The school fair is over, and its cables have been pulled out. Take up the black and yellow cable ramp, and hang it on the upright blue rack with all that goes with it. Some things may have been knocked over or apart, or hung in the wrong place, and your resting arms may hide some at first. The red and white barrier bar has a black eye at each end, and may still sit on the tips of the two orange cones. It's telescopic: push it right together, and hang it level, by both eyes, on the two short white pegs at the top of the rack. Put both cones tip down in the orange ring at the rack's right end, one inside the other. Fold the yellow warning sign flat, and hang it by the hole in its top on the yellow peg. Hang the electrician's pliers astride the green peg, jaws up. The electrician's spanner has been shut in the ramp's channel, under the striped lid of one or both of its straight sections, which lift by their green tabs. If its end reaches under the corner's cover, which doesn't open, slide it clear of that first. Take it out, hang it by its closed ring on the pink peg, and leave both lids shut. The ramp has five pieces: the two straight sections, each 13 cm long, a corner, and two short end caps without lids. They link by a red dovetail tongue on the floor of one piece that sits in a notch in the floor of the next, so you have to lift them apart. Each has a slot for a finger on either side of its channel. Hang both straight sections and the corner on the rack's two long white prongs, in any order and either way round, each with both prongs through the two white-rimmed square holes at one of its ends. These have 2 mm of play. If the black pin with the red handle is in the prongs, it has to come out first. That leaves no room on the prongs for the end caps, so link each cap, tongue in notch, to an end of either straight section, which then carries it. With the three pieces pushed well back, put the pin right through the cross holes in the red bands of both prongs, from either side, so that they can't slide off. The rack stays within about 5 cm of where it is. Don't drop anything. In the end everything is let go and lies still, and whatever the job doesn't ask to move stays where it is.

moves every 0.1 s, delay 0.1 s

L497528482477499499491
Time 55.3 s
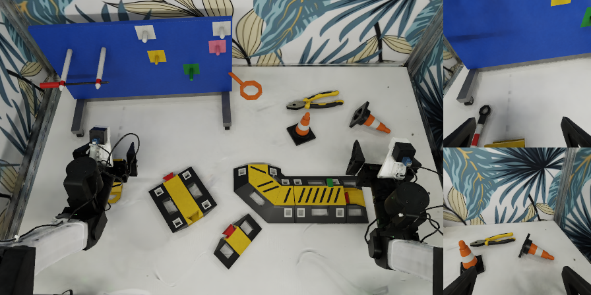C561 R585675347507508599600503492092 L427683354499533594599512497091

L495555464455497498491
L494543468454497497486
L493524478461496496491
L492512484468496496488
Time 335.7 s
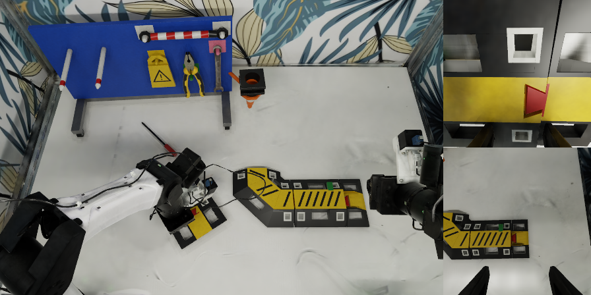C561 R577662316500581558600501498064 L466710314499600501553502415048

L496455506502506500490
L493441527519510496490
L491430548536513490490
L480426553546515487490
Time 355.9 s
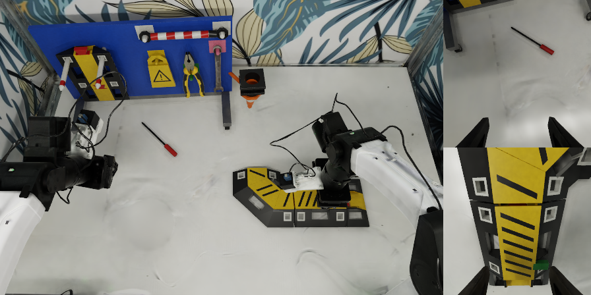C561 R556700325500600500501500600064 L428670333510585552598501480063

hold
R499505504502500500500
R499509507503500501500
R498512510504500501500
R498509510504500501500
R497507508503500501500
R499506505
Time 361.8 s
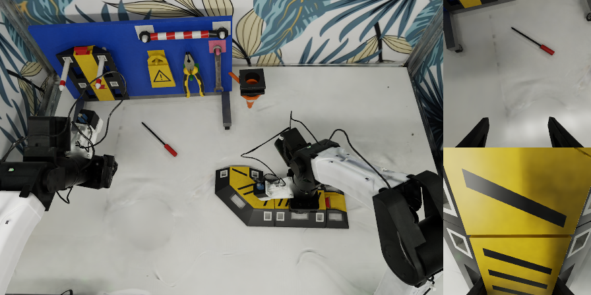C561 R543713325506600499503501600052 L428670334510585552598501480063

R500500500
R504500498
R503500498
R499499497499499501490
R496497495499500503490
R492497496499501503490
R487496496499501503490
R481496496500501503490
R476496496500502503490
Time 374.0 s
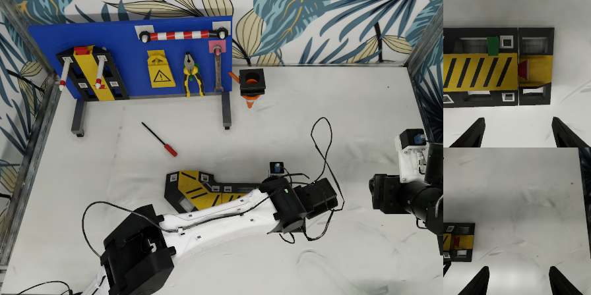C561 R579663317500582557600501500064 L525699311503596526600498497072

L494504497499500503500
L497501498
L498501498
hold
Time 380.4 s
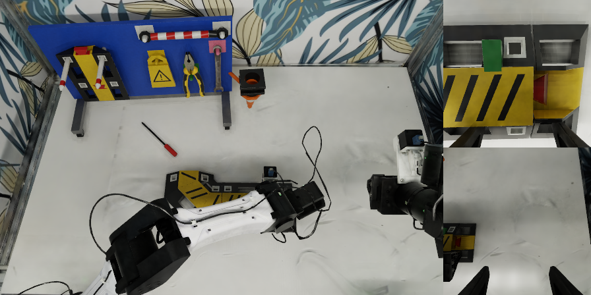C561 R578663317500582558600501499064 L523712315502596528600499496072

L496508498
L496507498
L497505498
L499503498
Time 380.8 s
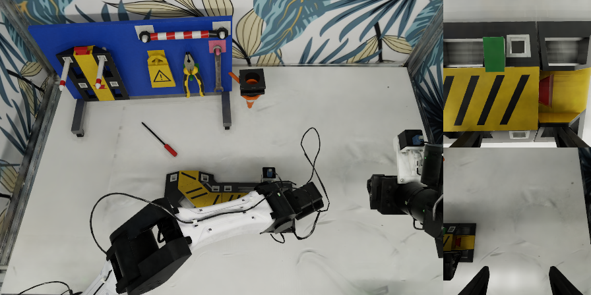C561 R578663317500582558600501499064 L521713315501596527600500496072

L500501498
L500501498
L500501498
L500501498
L500501498
L500501498
L500501498
L500501498
L500501498
L500501498
L500501498499500501464
L499501499499499501464
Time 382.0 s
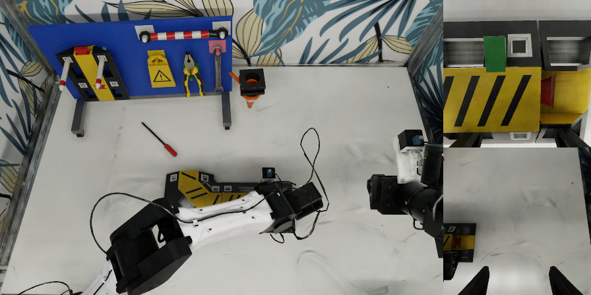C561 R578663317500582558600501499064 L521713315500596527600501496057

L502501499499500500480
L501501499499499500489
L501501499499499500489
L500501499499499500489
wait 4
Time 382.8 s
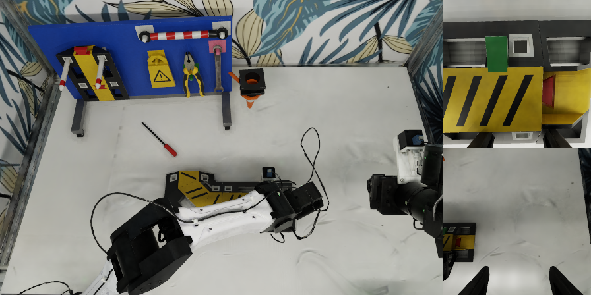C561 R578663317500582558600501499064 L521713315501596527600500497048

L497498498499500501490
L495495497499500502490
L494492497
L493488497
L496484498
L498480499500500500490
L498481500
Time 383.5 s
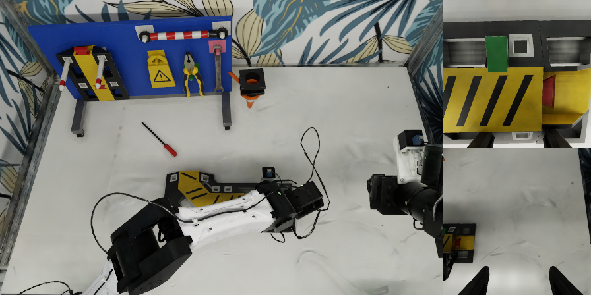C561 R578663317500582558600501499064 L521712314500597524600500497048

L498484503
L498484503
L498484503
L498484503
L498484503
L498484503
L499485503
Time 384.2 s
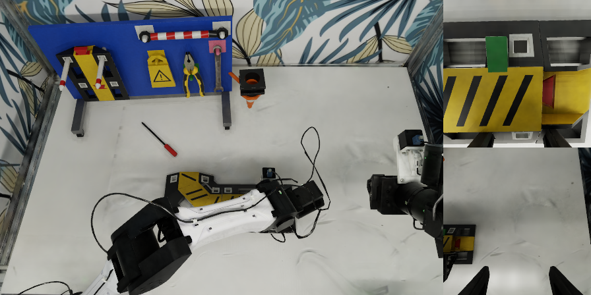C561 R578663317500582558600501499064 L521712313500597523600501497048

L499485504503500499490
L500486504503500499490
L503488505504500498490
L504491506504500497490
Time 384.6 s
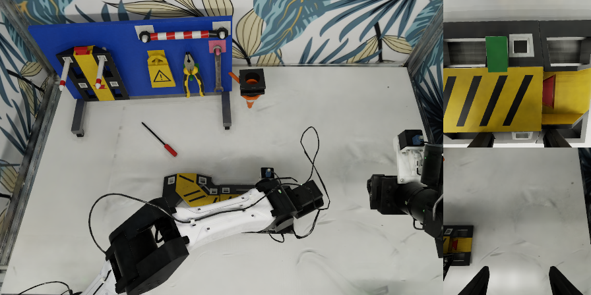C561 R578663317500582558600501499064 L520710313499597523600502497048

L505495506504500498490
L504498506503500498490
L504500505
L504501504
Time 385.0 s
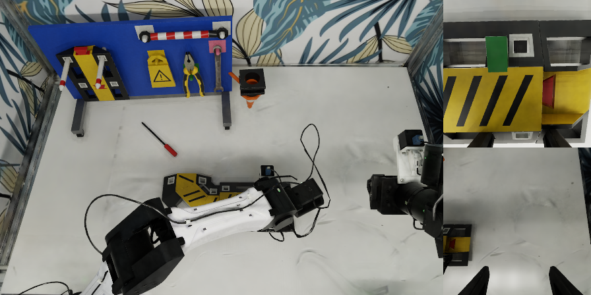C561 R578663317500582558600501499064 L520708313499597524600501497048

L503501503
L502501502
L501502501
hold
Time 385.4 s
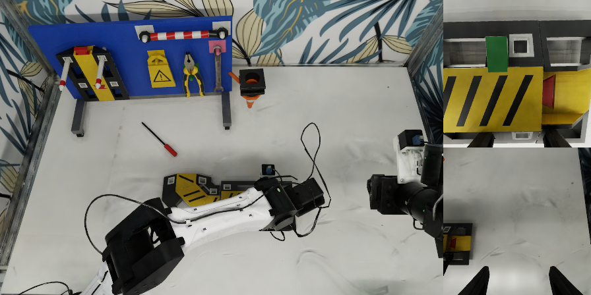C561 R578663317500582558600501499064 L521708314501597526600500497048

L499502500
L499502499
L499502499
L499502500
L499502499
L499502499
L499502499
L490491494498501506490
L482480489496501510490
L500455508507508501490
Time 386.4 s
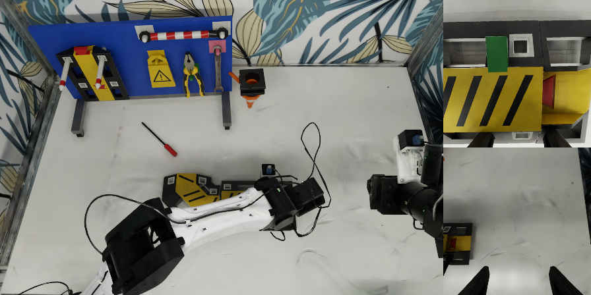C561 R578663317500582558600501499064 L520707314499597525600502497048

L521435528518515490490
L499435531524523489490
L472439530527527491490
L442452524528530496490
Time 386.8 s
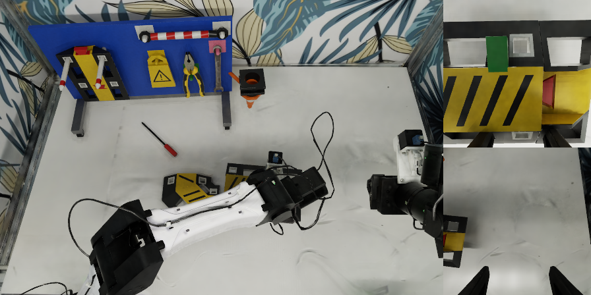C561 R578663317500582558600501499064 L518691319511592538598496479048

L433461522528531499490
L440466521529535498490
L447466518529539496490
L450464516531541495490
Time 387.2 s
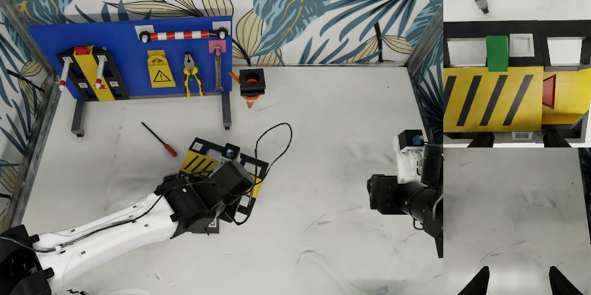C561 R578663317500582558600501499064 L489683323521583552589506455048

L453462515532544494490
L448461523536537500490
L443459531540531505490
L447462535542524512490
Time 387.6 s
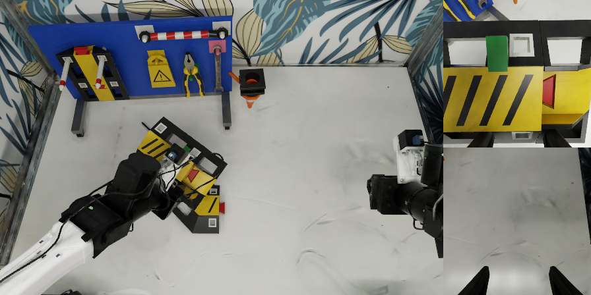C561 R578663317500582558600501499064 L462676329534568565576521439048

L452465537542520518490
L467466534542519522490
L475465532542518524490
L479462530543517526490
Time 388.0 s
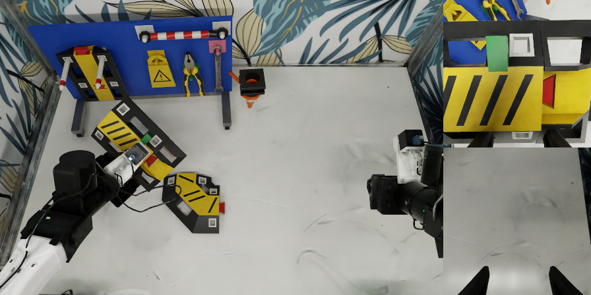C561 R578663317500582558600501499064 L441674338527554580563553443048

L480458529544517527490
L480457528545516528490
L479458526545515529490
L480461523545515530490
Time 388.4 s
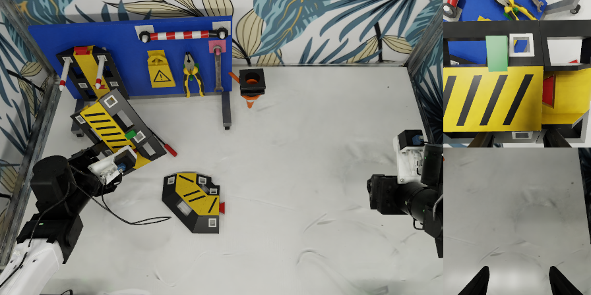C561 R578663317500582558600501499064 L429671345521535591541582459048

L480461520544514531490
L480464517542513530490
L481467514539513530490
L480477513533511526490
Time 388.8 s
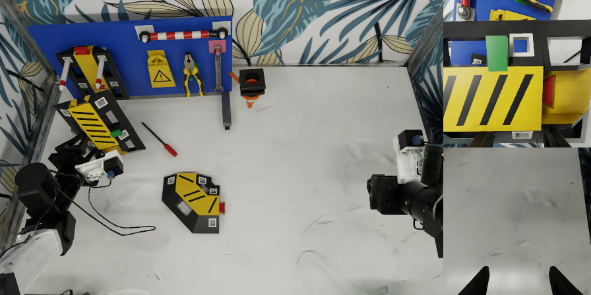C561 R578663317500582558600501499064 L416672352518517597517597480048

L480488512526510522490
L487492512520509516490
L492490513516508512490
L499482514515508509490
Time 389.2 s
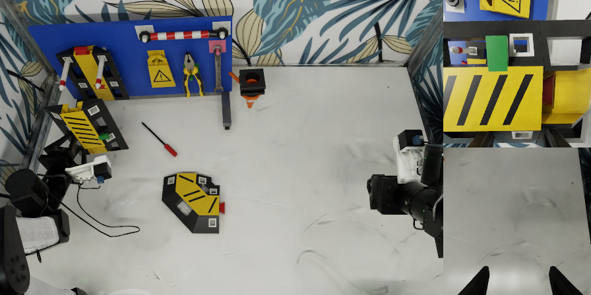C561 R578663317500582558600501499064 L406679356516511598504599488048

L502482514514508507490
L503486514511508505490
L504490514509507503490
L505493515508507503490
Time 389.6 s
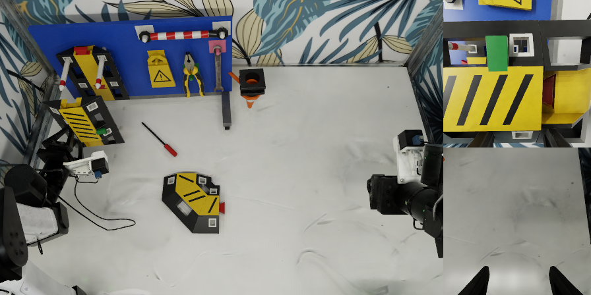C561 R578663317500582558600501499064 L404679361517507598500600493048

L505494515508508502490
L507493511507508502490
L510490505507507502490
L511487501507507502490
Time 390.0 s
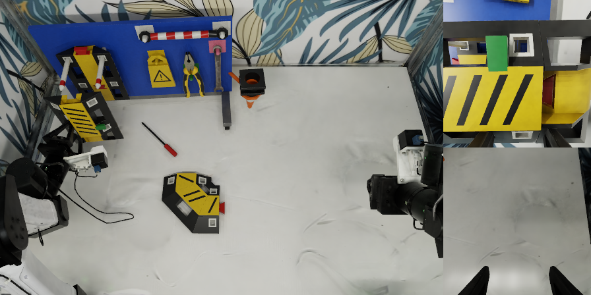C561 R578663317500582558600501499064 L403681365517507598500600493048

L512487500507507502490
L511487500507507502490
L511487500507507502490
L510488500507507502490
L508490501506505501490
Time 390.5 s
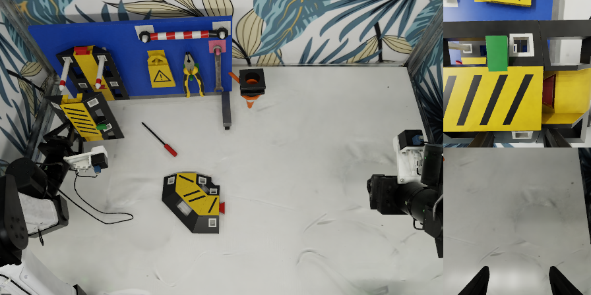C561 R578663317500582558600501499064 L404680365521504598499600496048

L505493501504503501490
L503496500
L500498500
hold
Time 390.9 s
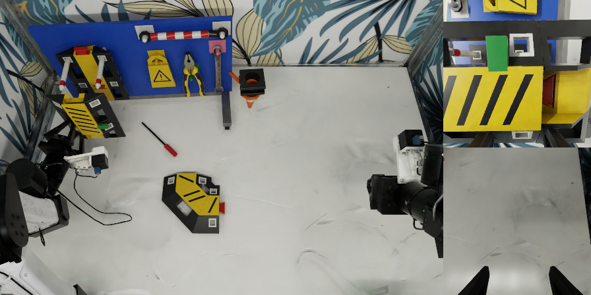C561 R578663317500582558600501499064 L405678365524500597497600500048

L499502500
L499502500
L499502500
L499502500
L499502500
L499502500
L499502500
L500502500
L498503504499499499490
L497503507499498499490
L497503507
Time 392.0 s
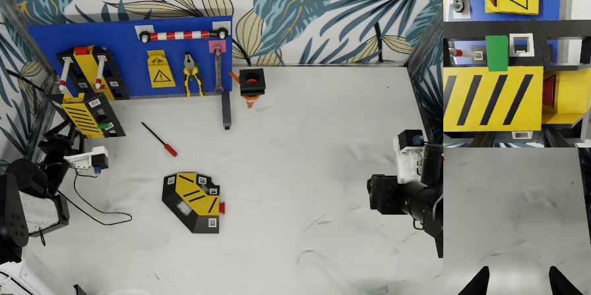C561 R578663317500582558600501499064 L405678365524500597498600500048

L496503508
L497503508
L496503508
L498503508
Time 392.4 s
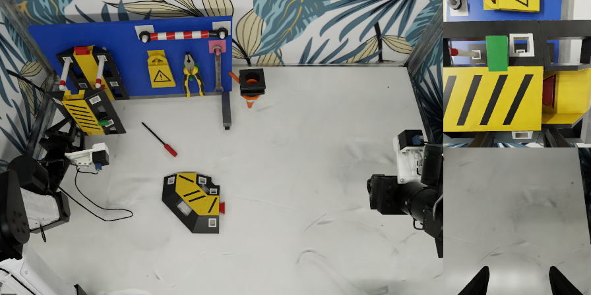C561 R578663317500582558600501499064 L405678368523500597498600500048

L498502509500499500490
L499502507
L498502505
L498501502
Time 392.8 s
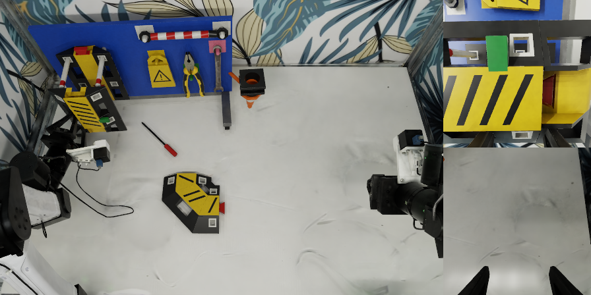C561 R578663317500582558600501499064 L405678370524500597498600500048

L497500502
L497500502
L498500502
L498501501
L499502500
hold
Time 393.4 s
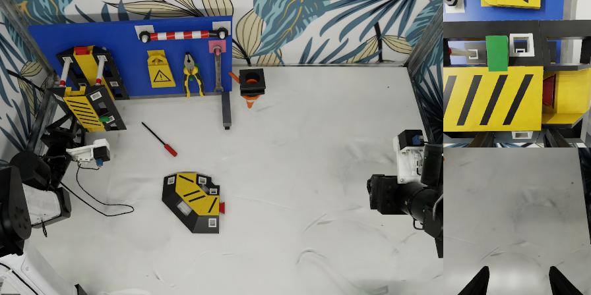C561 R578663317500582558600501499064 L405678370523500597498600500048

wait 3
L500500501
L500501503
L500501504
L500500505
L500500505
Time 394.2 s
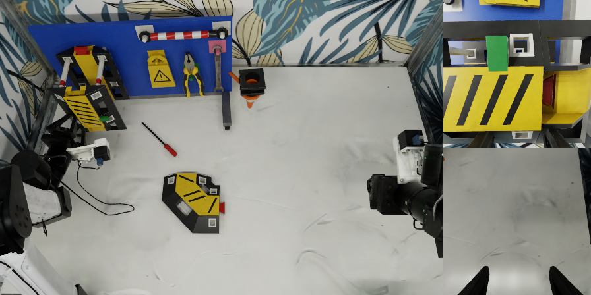C561 R578663317500582558600501499064 L405679371522500597498600500048

L500499505
L500500506
L500501506
L499501507499500500490
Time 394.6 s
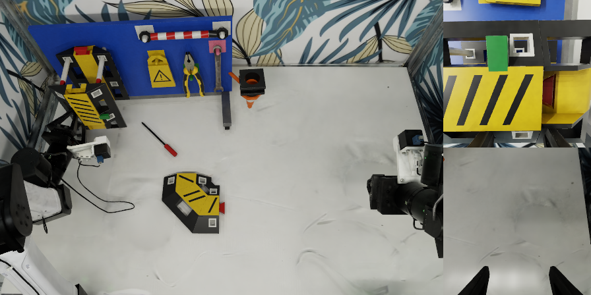C561 R578663317500582558600501499064 L405679373523500597498600501048

L499501508
L499500509
L499501509
L500502506
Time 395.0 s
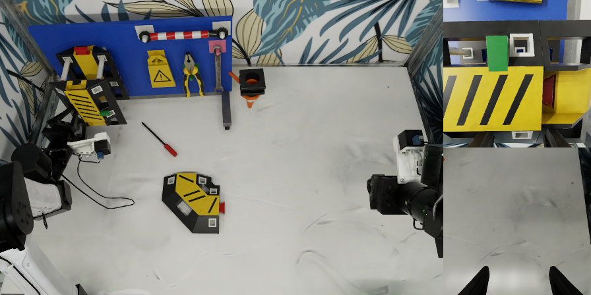C561 R578663317500582558600501499064 L405678375523500597498600500048

L500501506
L500499507
L500499506
L500499504
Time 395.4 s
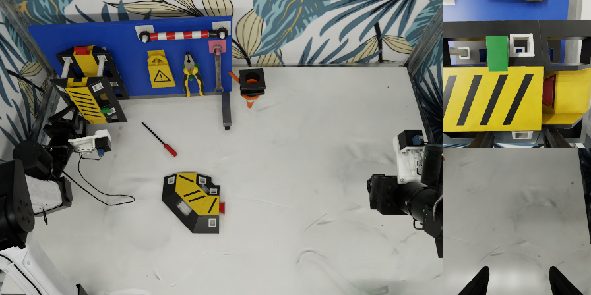C561 R578663317500582558600501499064 L405678377523500597498600500048

hold
hold
hold
hold
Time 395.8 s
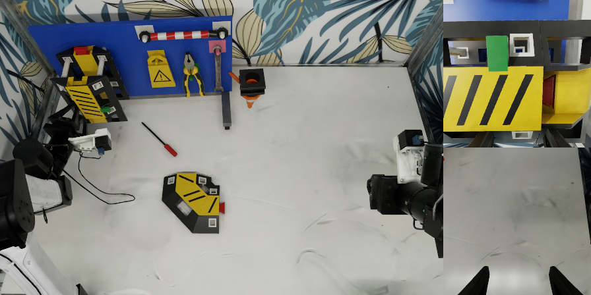C561 R578663317500582558600501499064 L405678378522501597499600499048

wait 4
L499502507
L498504513499499500490
L498503518
L498503519
L498503519
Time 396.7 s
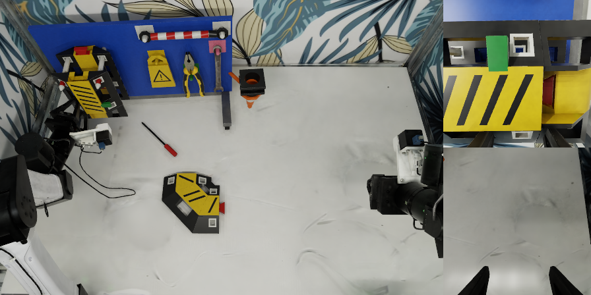C561 R578663317500582558600501499064 L404678383522501597498600500048

L497503519
L497503517
L498503515
L499503513
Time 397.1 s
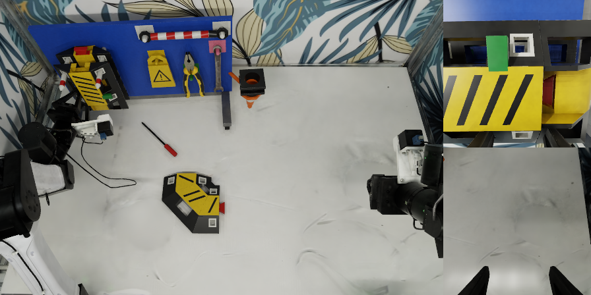C561 R578663317500582558600501499064 L404679389522501598498600500048

L499503508
L499502506
L499501506500500500490
L499500508
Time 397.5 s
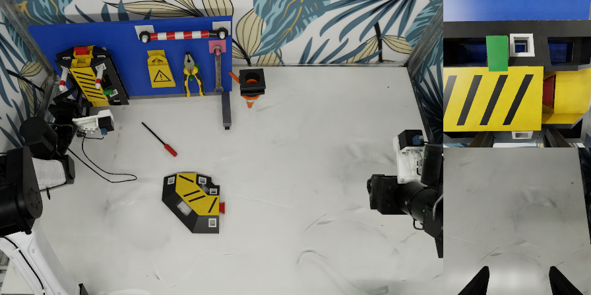C561 R578663317500582558600501499064 L404679391522501598498600499048

L500499509
L500499507501501500490
L500499504
hold
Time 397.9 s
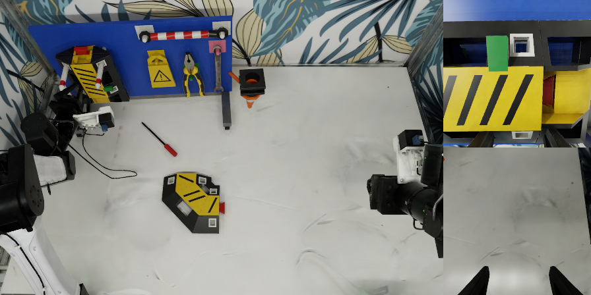C561 R578663317500582558600501499064 L404679394522500597498600500048

hold
hold
L501499500500500500517
L501499500500500500517
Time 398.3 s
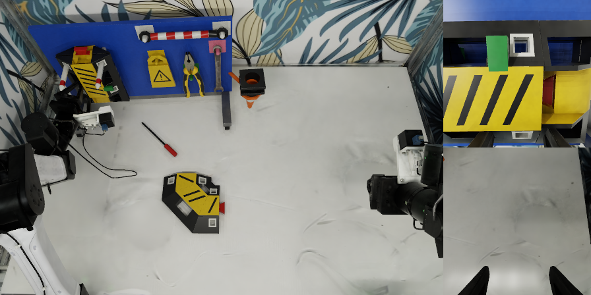C561 R578663317500582558600501499064 L404679394522500597498600500051

L501499500500500500513
L500503499
L500504499
L500504499
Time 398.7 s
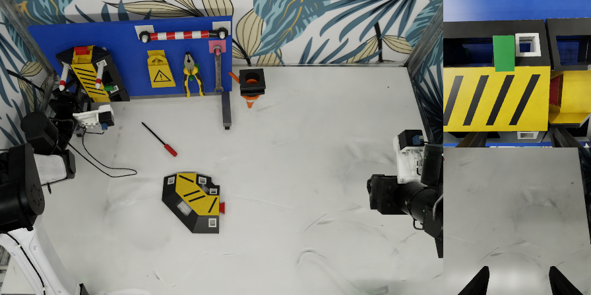C561 R578663317500582558600501499064 L404677394522499597498600501063

L500504499
L501504499
L500504499
L500504499
L500504499
L500504499
L500504499
L500503499
L500502499
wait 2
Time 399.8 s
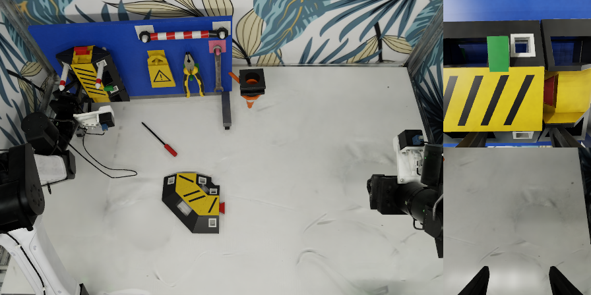C561 R578663317500582558600501499064 L404679394522500597498600500063

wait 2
L499497494501501500500
L497496489502501501500
L498494485
L496488484504501501500
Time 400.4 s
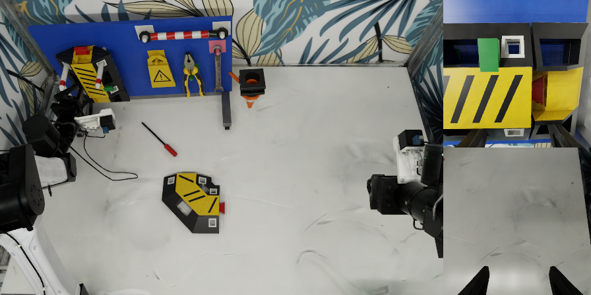C561 R578663317500582558600501499064 L404680392522502598499600498063

L497484479506502502500
L499480476508503503500
L501482462507504503500
L502485451505504502500
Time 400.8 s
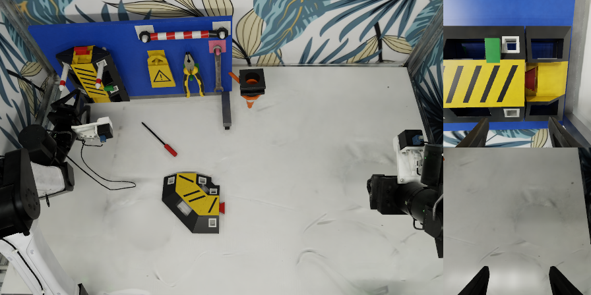C561 R578663317500582558600501499064 L403681384522502597499600498063

L507521439485503496500
L512555434467502490500
L535558434454506491500
L554551436448511493500
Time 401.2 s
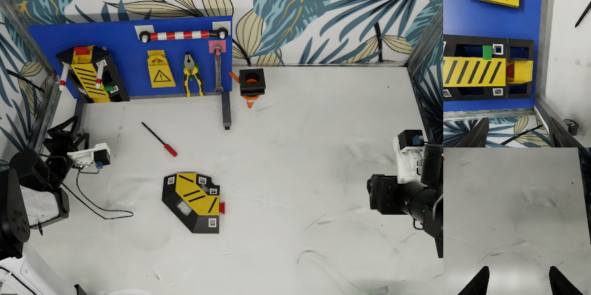C561 R578663317500582558600501499064 L406691364523524594506596474063

L566529440451516499500
L569519441452518504500
L562518443452518509500
L555515445453518512500
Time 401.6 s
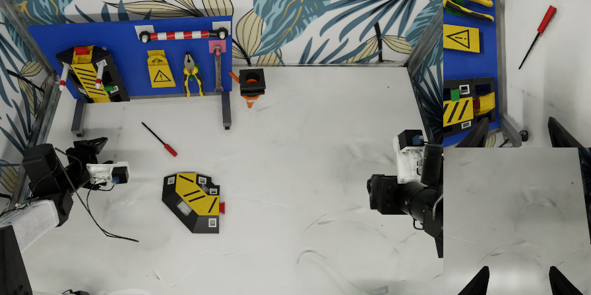C561 R578663317500582558600501499064 L428690350537558573495580440063

L552514446453520516500
L549513445454521518500
L546511446455523521500
L543513445456524523500
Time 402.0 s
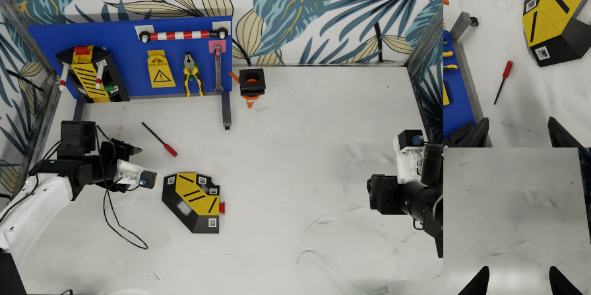C561 R578663317500582558600501499064 L447689340538585537467550420063

L541512447458525526500
L539508449460526527500
L548509475474524520500
L555511499487521513500
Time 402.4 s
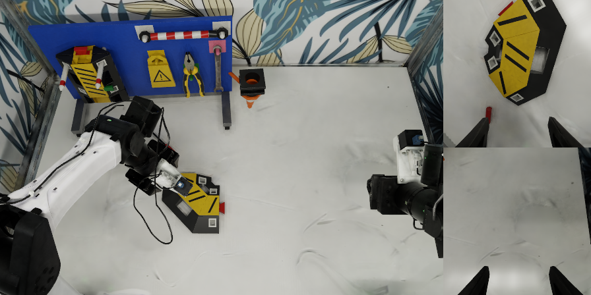C561 R578663317500582558600501499064 L467691331521598500437513423063

L534521495490514508500
L512529484490508507500
L494523480490503506500
L492515486492502504500
